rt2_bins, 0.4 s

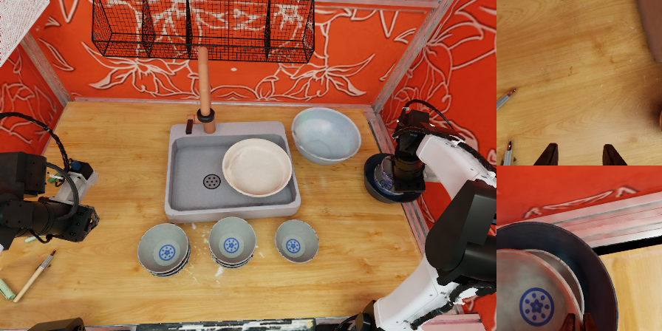R 348 -485 104, 3 -47 -88, -98 17 -12, 7. L 239 306 145, 37 -10 -92, -25 -97 0, 34. Camera 0 0 717, 56 -7 -83, -3 -100 7

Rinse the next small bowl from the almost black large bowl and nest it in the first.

0 124 165 150 129 126 167 255 128 128 128 128 128 128 162
